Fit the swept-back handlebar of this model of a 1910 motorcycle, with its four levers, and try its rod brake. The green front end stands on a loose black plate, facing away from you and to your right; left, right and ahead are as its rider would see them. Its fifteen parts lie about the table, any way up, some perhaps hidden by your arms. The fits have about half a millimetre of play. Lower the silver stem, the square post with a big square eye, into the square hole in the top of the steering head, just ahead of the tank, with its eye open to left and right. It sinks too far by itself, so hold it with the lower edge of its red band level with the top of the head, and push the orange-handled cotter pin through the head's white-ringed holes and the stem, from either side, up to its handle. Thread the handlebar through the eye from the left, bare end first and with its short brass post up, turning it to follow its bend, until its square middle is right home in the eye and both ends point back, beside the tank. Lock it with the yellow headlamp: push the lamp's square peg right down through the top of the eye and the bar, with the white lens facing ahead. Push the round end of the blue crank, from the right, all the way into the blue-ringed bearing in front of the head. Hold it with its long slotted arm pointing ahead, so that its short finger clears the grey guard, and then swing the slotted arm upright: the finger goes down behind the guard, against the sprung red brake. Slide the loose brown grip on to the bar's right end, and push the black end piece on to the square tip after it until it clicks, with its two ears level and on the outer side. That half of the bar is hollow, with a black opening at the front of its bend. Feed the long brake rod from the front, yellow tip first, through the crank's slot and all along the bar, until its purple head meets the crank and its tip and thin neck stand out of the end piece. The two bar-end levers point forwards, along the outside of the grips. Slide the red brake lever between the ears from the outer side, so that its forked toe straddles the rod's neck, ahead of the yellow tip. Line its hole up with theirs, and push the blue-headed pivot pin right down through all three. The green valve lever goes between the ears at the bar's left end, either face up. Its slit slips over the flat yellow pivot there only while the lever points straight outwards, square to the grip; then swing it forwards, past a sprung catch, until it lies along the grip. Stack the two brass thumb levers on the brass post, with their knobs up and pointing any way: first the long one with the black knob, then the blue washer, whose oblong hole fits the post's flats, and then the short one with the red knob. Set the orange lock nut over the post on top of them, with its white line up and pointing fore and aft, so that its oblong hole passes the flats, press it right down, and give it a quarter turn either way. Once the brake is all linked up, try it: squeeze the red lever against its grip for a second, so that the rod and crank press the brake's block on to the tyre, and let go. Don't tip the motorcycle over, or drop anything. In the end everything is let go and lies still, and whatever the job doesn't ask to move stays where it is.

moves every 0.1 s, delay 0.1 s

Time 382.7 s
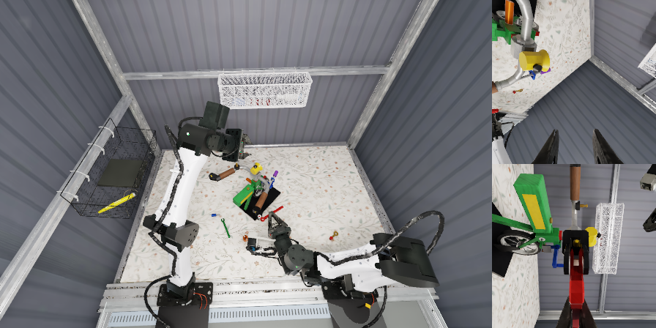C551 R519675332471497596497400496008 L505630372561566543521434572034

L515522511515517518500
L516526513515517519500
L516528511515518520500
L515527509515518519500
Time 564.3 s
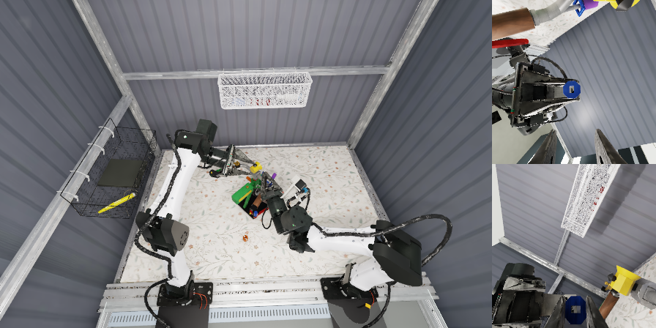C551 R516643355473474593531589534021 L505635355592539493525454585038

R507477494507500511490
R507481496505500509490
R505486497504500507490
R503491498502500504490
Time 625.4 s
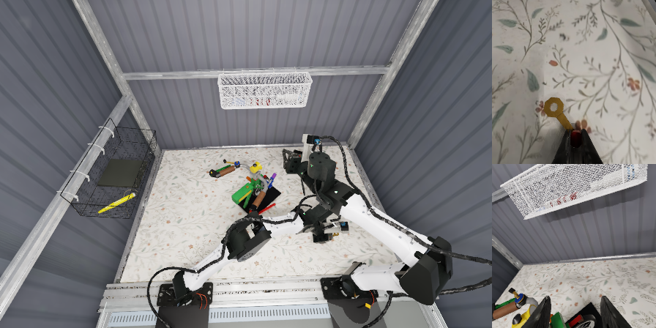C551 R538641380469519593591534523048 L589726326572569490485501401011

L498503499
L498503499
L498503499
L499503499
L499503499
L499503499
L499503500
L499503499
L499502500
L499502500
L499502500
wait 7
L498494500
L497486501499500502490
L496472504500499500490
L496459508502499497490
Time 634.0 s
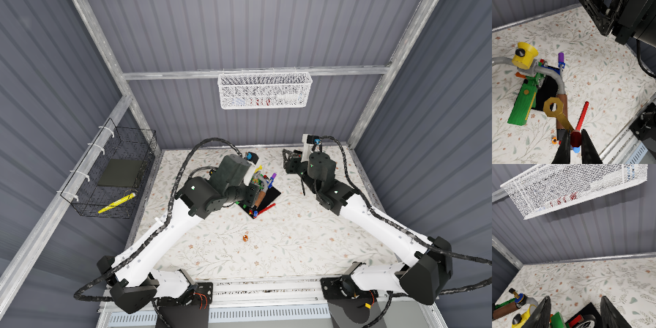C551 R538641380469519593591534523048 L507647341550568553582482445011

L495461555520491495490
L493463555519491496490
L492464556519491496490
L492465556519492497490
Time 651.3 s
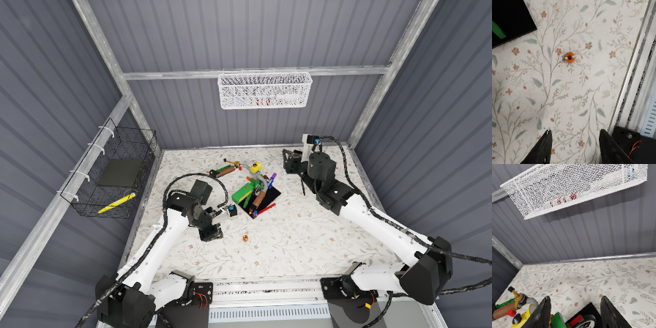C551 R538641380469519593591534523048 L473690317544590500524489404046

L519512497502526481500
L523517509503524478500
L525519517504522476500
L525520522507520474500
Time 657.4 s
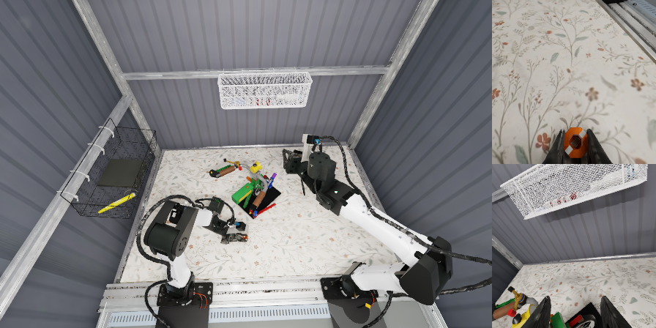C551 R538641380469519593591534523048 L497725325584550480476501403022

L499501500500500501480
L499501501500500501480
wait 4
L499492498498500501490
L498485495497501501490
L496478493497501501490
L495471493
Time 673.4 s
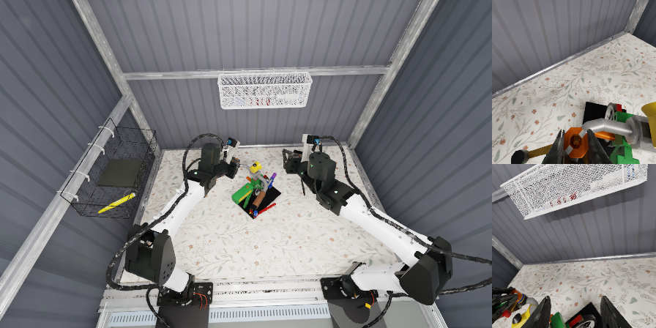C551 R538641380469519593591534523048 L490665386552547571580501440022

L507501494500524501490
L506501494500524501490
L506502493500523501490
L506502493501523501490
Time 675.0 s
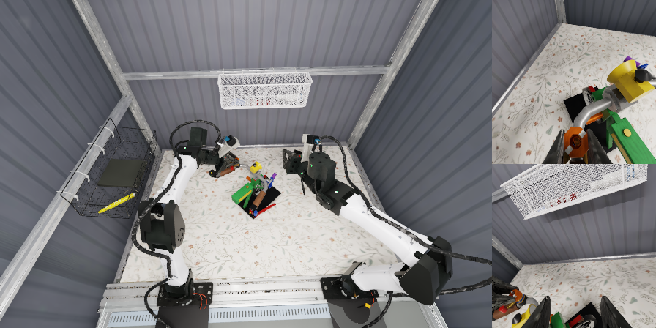C551 R538641380469519593591534523048 L489665385582550528530505405022

L501502492499515498490
L501502492499514498490
L500502493499514497490
L500502493498513497490
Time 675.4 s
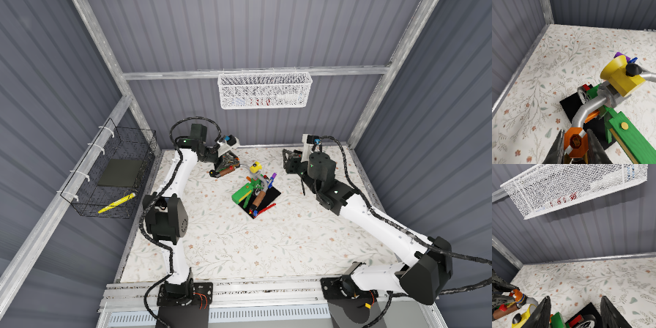C551 R538641380469519593591534523048 L489665385584550519519505402022

L500502493498512497490
L500502492498512497490
L500502492497511497490
L500501494497510497490
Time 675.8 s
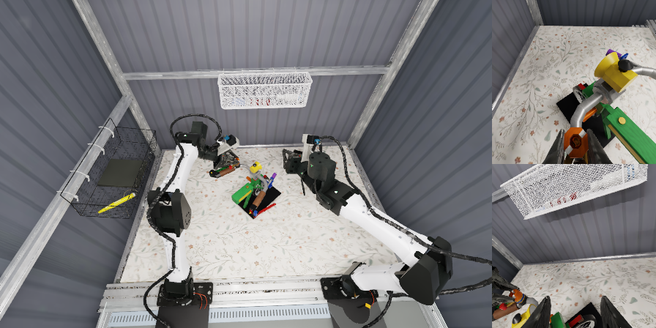C551 R538641380469519593591534523048 L489665385586551511509506401022

L500501495497510497490
L500501497498508496490
L500501499498507496490
L500501498498504496490
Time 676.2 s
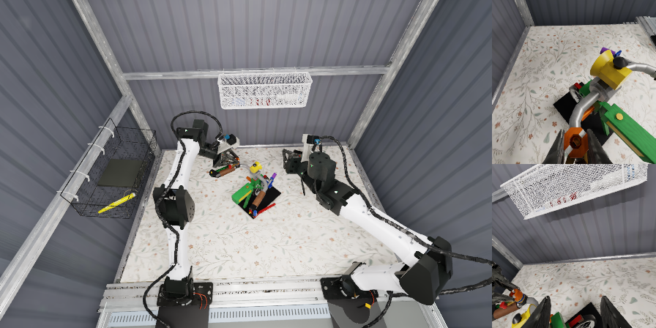C551 R538641380469519593591534523048 L489665385586551505502505400022

L500500498498503496490
L500501498499502496490
L500501498499502496490
L500501499498502496490
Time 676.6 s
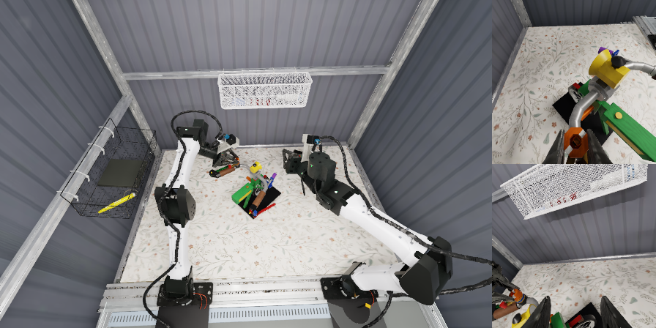C551 R538641380469519593591534523048 L489665385586551503501505400022

L500501499498502496490
L501500499498501496490
L501500499498501497490
hold
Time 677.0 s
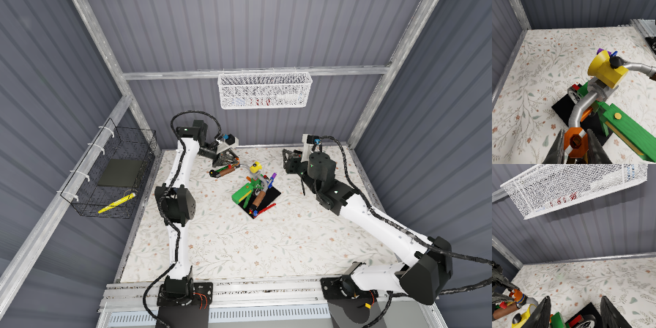C551 R538641380469519593591534523048 L489665385587549502500505400022

hold
hold
hold
hold
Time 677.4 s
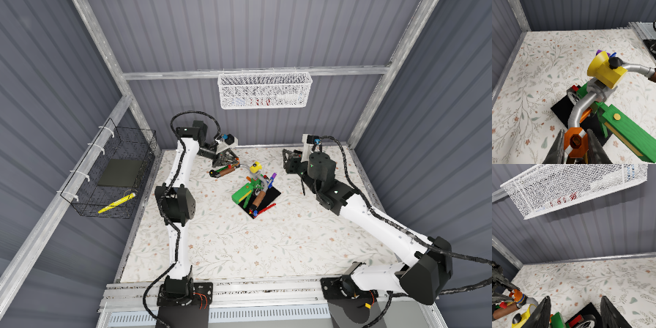C551 R538641380469519593591534523048 L489665385588547502500504400022

L501500500500500500515
L500500500500500500515
L500500500500500500514
hold
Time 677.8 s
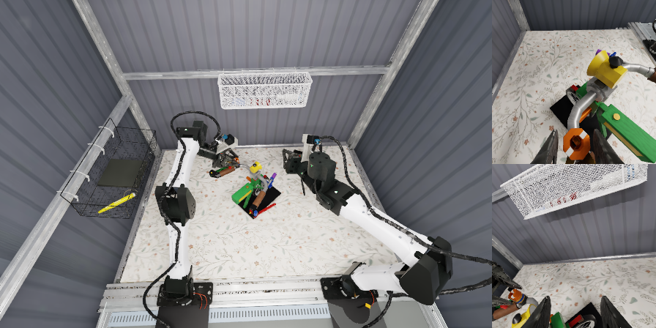C551 R538641380469519593591534523048 L489666385588547501500503400035

R506510498495499494500 L500497502501498501500
R512520497491498488500 L500495503501496501500
R520524495487498483500 L500494504501495501500
R526522494486498482500 L499492504502494501500
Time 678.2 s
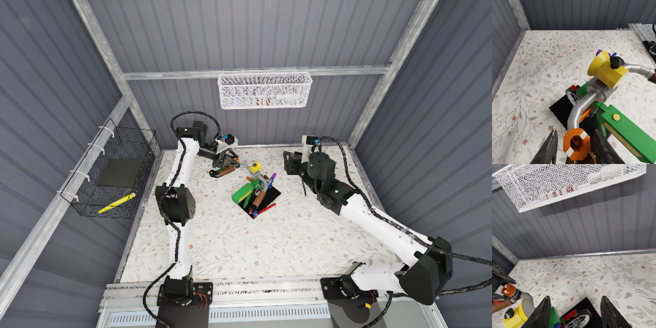C551 R540646380471528592593529521048 L489666385588547502502501400036

R528515491487497483500 L499491503504494501500
R529512488487497484500 L498489503504494501500
R527510485488497486500 L498488504505494502500
R524508485489497488500 L498486504504493502500
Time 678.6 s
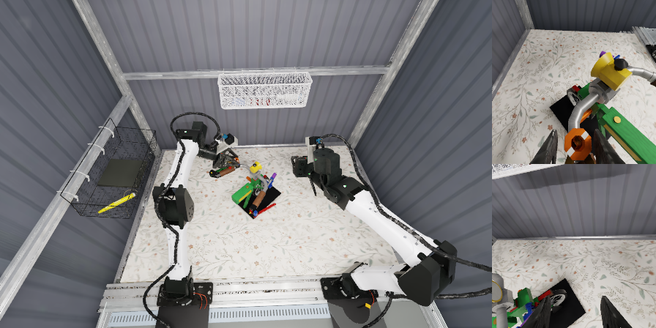C551 R549651379476543587597517518048 L489666385588547505506499400036

R520505486491497491500 L498484504504491503500
R517502488493498493500 L497482505504489503500
R511498491496498496500 L497479502502487505500
R506496493498499498500 L497477498499484505500
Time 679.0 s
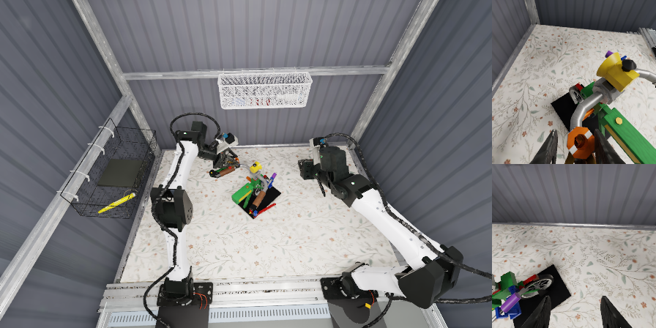C551 R554654377479552583598511518048 L488666386586550510514496401036

R503494495 L501468491496482507500
R502493496 L505458486494480509500
R502492497 L509448481495480510540
R502491497 L511444476495480510540
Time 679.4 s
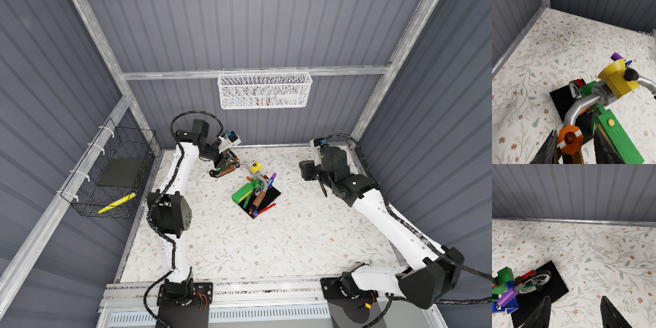C551 R555654376479553582598510518048 L490661383578560517529489405055

R501492498 L506451477497483508538
R501494499 L507457472496481508518
L509463469495479509510
L506469476498483507500
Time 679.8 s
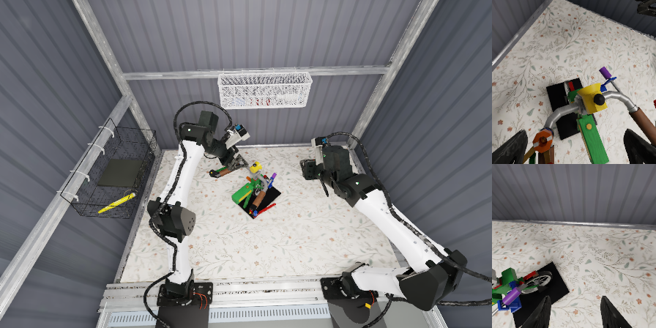C551 R555652376479552583598510519048 L495653375568570522544485411093

R500502500 L510473473499482507500
L511480471499479508500
L507483478500481506500
L510488475501481505500
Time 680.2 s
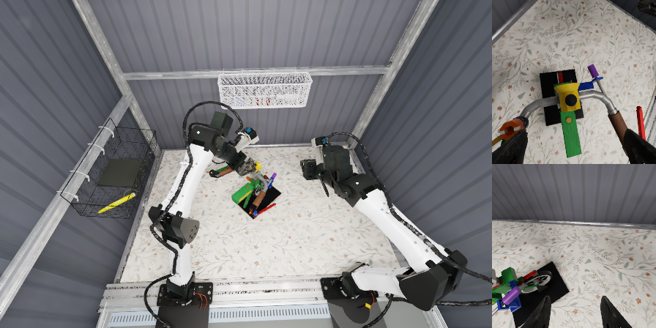C551 R555652375479552583598510519048 L503651365557579524555485418093

L509495476502479505500
L507497480503478505500
L511493479507480502500
L511492481509479500500
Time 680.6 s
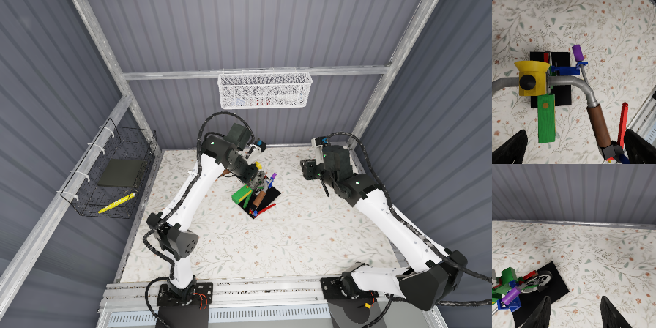C551 R555652375479552583598510519048 L507657354544586525567487427093

L509495479510479500500
L510493478512480498500
L508493479513480497500
L505491484513482495500
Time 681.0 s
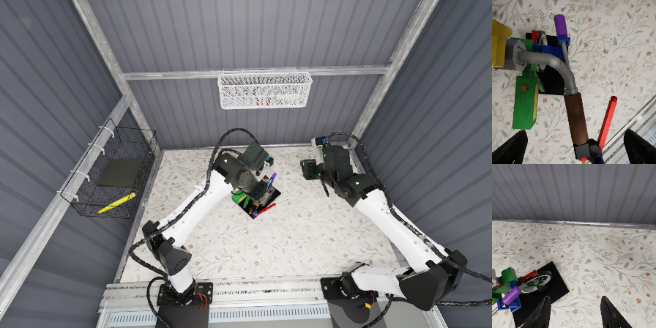C551 R555652375479552583598510519048 L511664342532590530576495435093

L505489489513484493500
L505488494512486492500
L505488496512489492500
L505486498511491492500
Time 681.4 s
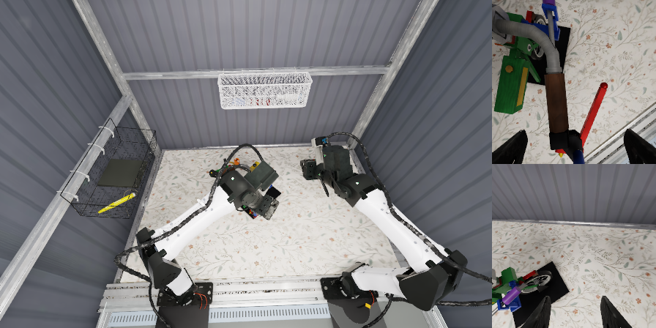C551 R555652375479552583598510519048 L512667335527589536581499441093

L504483502510492491500
L503484505509493491500
L502486506509494492500
L503488505508495493500
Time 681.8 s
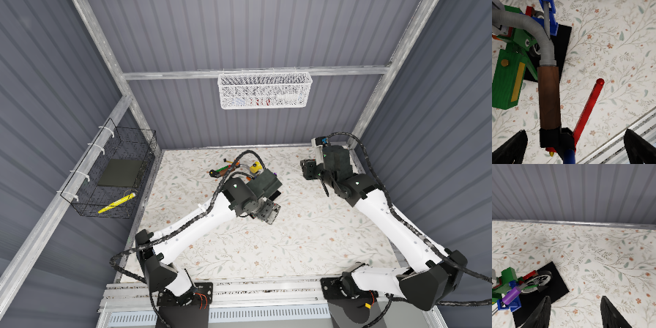C551 R555652375479552583598510519048 L512669333526588539583501444093

L504488505508496493500
L504488505508496492500
L503490505507496492500
L503486505507496492500
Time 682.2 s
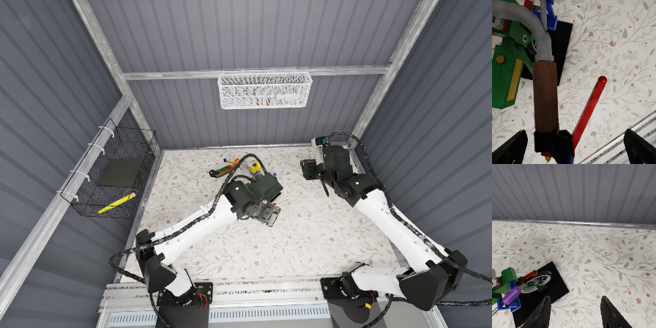C551 R555652375479552583598510519048 L512672332524589539583502444093

L504481506508496492500
L504480506508496491500
L503480507508497492500
L503480507508497492500
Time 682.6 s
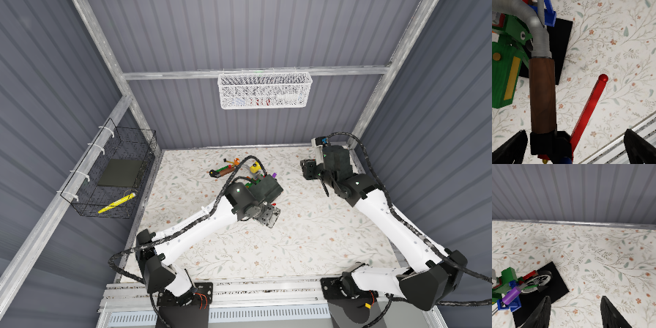C551 R555652375479552583598510519048 L512673332524589539583502444093

L502480507508497492500
L502483506507497493500
L502489504504498495500
L502496503502499498500
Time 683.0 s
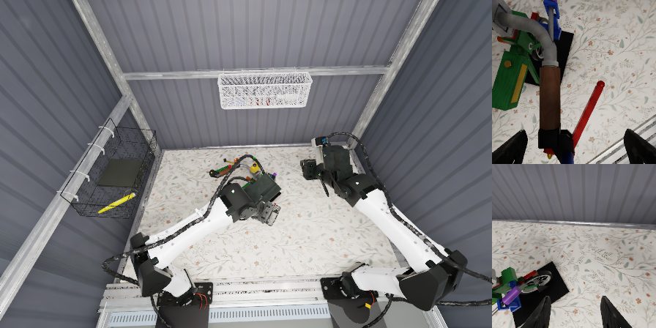C551 R555652375479552583598510519048 L513667334529584546584500446093

L502501501
L501503500
L501503500
L500503500
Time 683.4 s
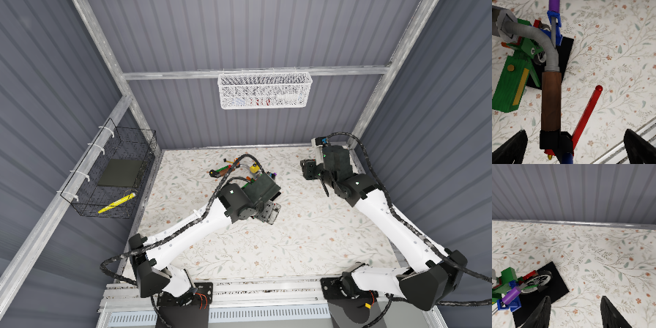C551 R555652375479552583598510519048 L513667334530583547585500447093

L500502500
L500502500
L500502500
hold
L500502500
hold
L503505503499500500500
L505509507499501499500
L507512509
L507514510
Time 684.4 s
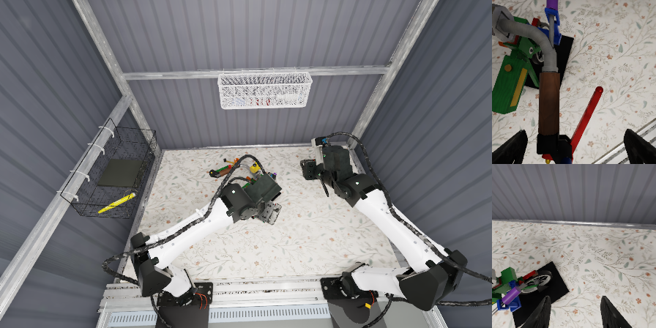C551 R555652375479552583598510519048 L514670335529584546585500447093

L507512509
L506511509
L506508507
L505508507
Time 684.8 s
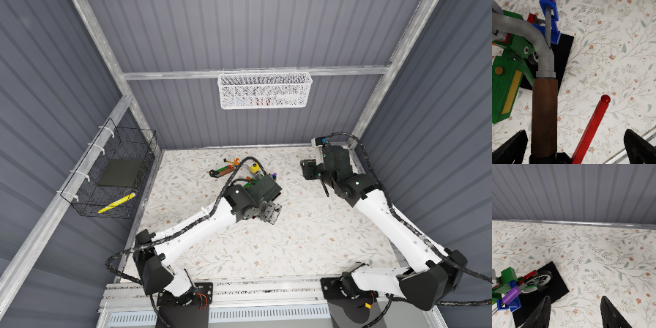C551 R555652375479552583598510519048 L515674337529584545585499447093

L505506505
L504505504500502499500
L501503505
L497501506
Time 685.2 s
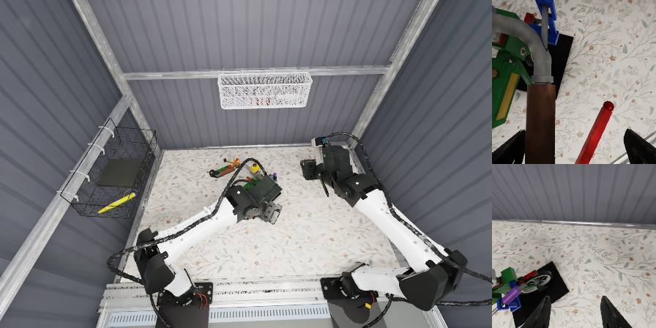C551 R555652375479552583598510519048 L516676338530584545585499447093

L494501507500501500495
L493500506500501500495
L496499504500502499492
L496499503500502499492
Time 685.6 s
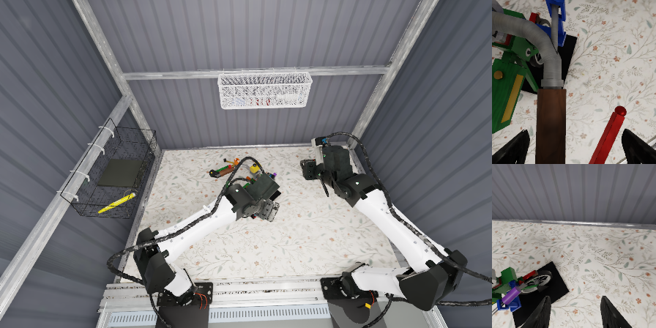C551 R555652375479552583598510519048 L514677340528585545585500448086

L495498503500502499492
L495496503500502498492
L495495503501502498492
L495495502501502498492
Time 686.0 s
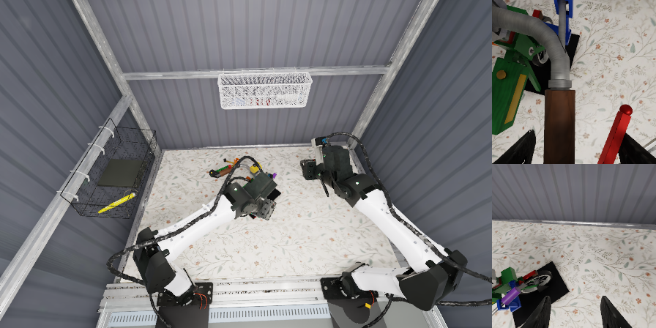C551 R555652375479552583598510519048 L512678341528585544585499448074

L495494502501501498492
L496492501502501498492
L496492501502501498492
L497492501502501498492
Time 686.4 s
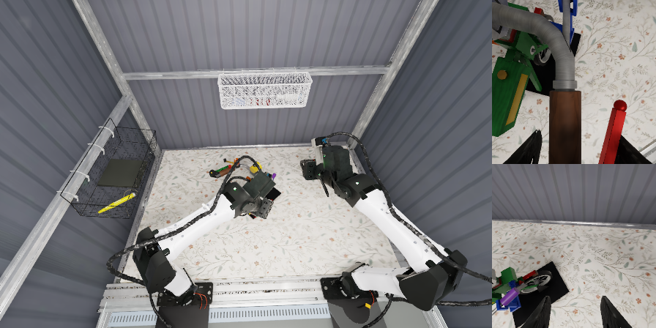C551 R555652375479552583598510519048 L512678342528585544585499447062

L497492500502501498492
L496492500502501498492
L496492500502501498492
L496492501501500498492
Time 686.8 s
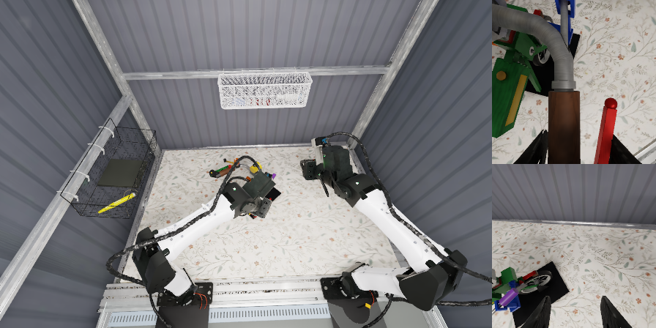C551 R555652375479552583598510519048 L512678341529585544584499447051

L497494501501500499492
L497497502501499500492
L497498502501499501492
L497498502501499501492
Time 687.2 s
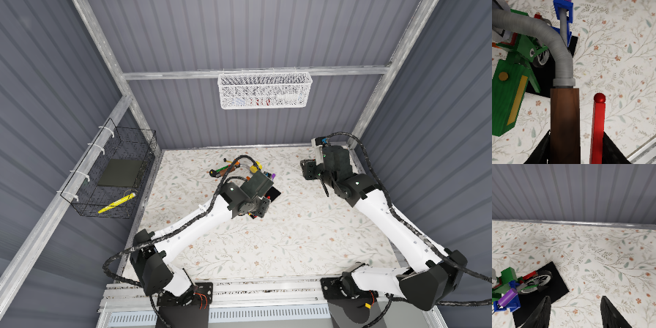C551 R555652375479552583598510519048 L512677341531584544584497446039

L498498501501499501492
L498498501501499501492
L499498500501500500492
L501498500500500500492
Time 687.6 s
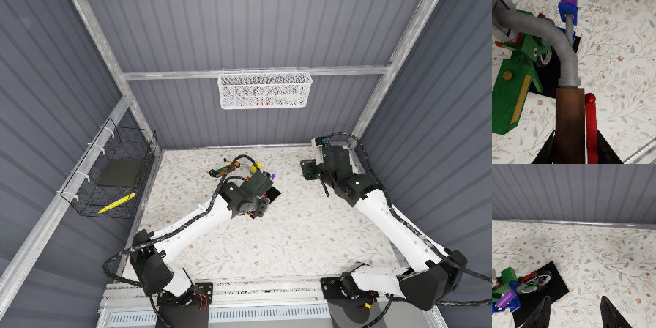C551 R555652375479552583598510519048 L511677342530584545585498447034

L501498500500501500495
L501499500500501500495
L501498500500501500506
hold
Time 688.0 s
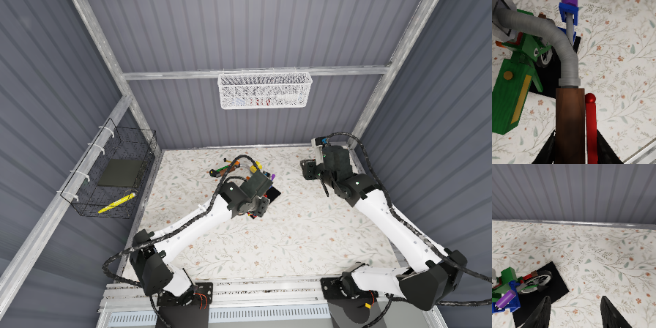C551 R555652375479552583598510519048 L511677342530584545585498447033

hold
hold
hold
hold
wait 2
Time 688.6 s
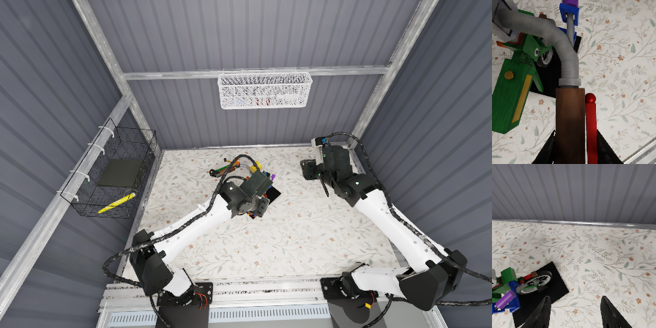C551 R555652375479552583598510519048 L510676342529585545584499446033

L502500500
L502500500
L502500500
L502500500
L502500500
L502500500
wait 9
L503498499499500499527
L505496497498501499527
L505497496498500500536
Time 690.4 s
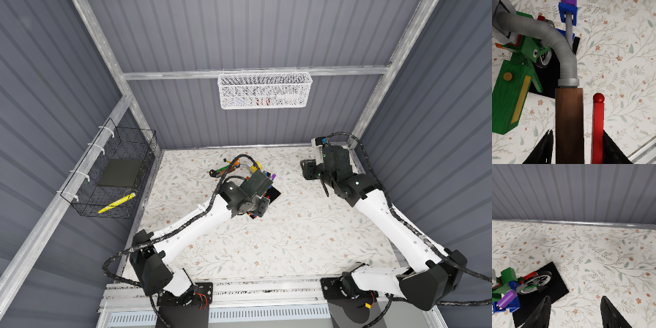C551 R555652375479552583598510519048 L512674342532583545584498446059

L504504494497500502521
L502511491495500504511
L501515490494499505500
L496512489494498506500
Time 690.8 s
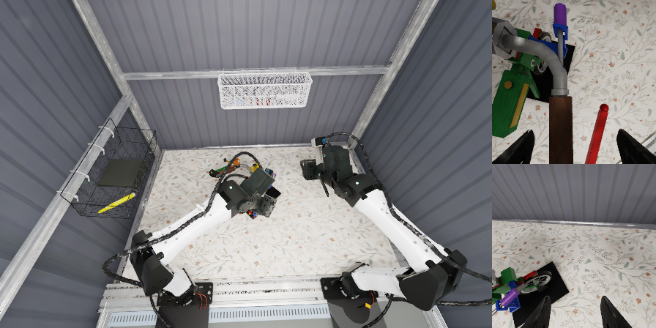C551 R555652375479552583598510519048 L514672341534582546583497444080

L492509488494498506500
L487502486494497506500
L483498484494496506500
L481489481495496505500
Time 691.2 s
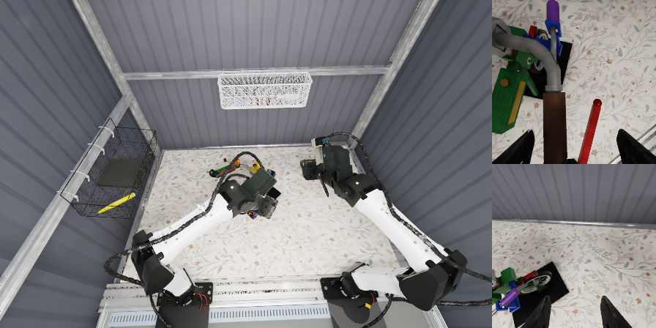C551 R555652375479552583598510519048 L514670339533583544582497443080

L479482478496496505500
L479477478497497504500
L479476479497497503500
L481484483497497503500
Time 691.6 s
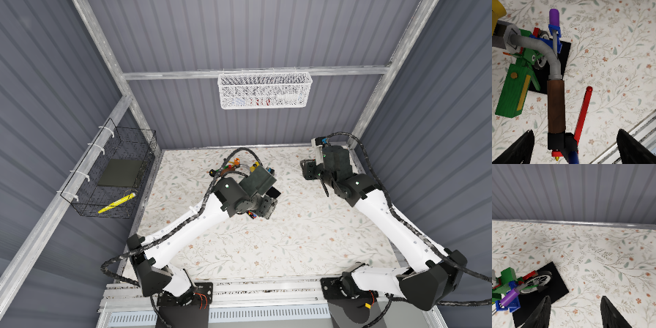C551 R555652375479552583598510519048 L512660335535582545582497443080

L483491485496496504500
L486501488496496505500
L488506491496496505500
L489509493496496505500
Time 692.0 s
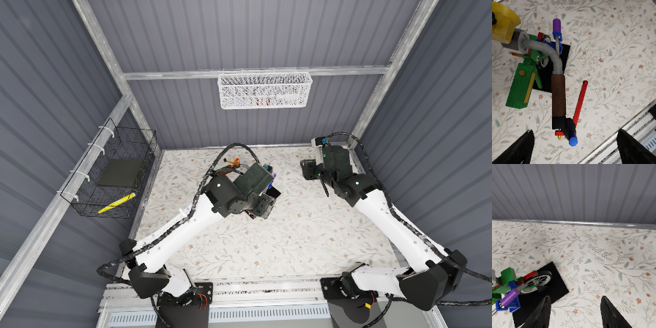C551 R555652375479552583598510519048 L510656333535582545582497443080

L489509495496497504500
L490509495496497504500
L491508495496497504500
L492507495497497503500
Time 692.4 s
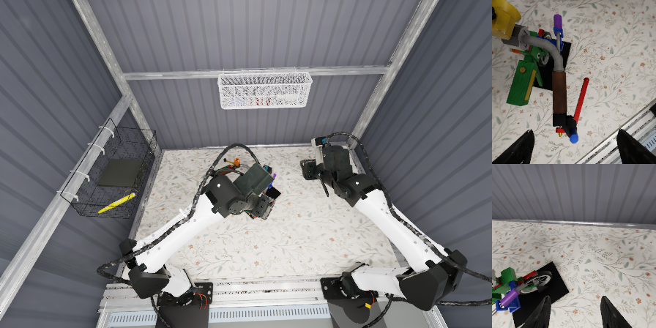C551 R555652375479552583598510519048 L509657332533583544583497444080

L494506497498498502500
L496504498
L497504499
L499503499
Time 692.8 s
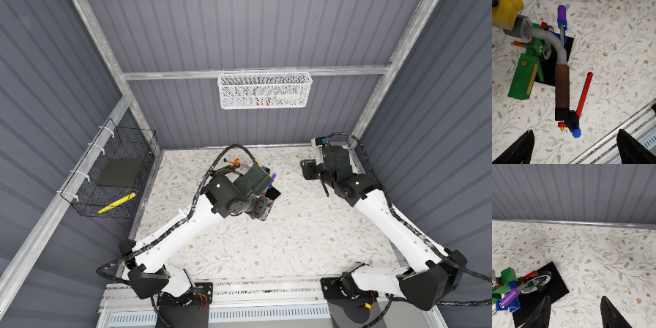C551 R555652375479552583598510519048 L508657331531585543584497445080

L500502500
hold
hold
hold
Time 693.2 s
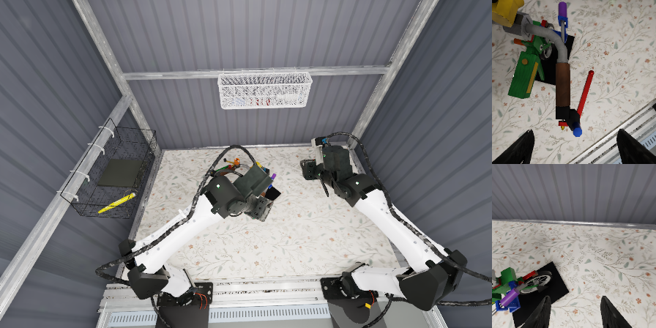C551 R555652375479552583598510519048 L508658331531585543584497445080

hold
hold
hold
hold
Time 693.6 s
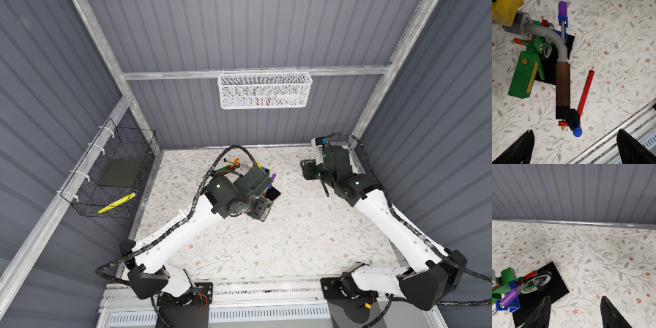C551 R555652375479552583598510519048 L508658331531585543584498445080

hold
hold
hold
hold
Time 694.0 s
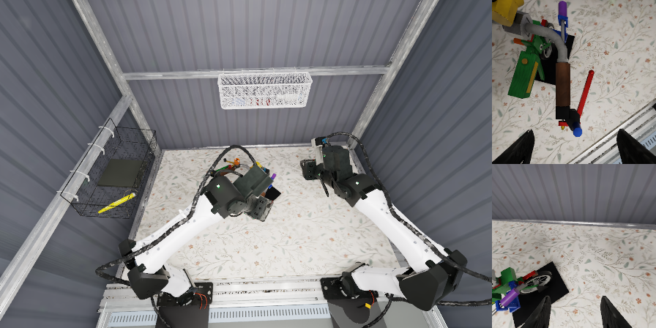C551 R555652375479552583598510519048 L508658331531585543584498445080

hold
